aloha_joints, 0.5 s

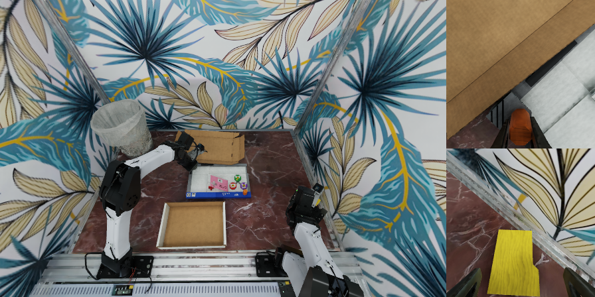R joints -19 57 17 0 31 12, 224 -471 78, 44 -70 -56, -76 -62 18, 89. L joints -24 124 97 -43 7 18, 443 85 38, 24 -24 -94, -70 -72 0, 20. Camera -38 -64 798, 62 -1 -78, -1 -100 1
[-0.425, 2.166, 1.692, -0.750, 0.115, 0.315, 0.21, -0.323, 1.000, 0.298, -0.007, 0.549, 0.213, 0.94]

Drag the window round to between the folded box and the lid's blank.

[-0.267, 2.052, 1.528, -0.764, 0.154, 0.492, 0.00, -0.323, 1.000, 0.298, -0.007, 0.549, 0.213, 0.95]
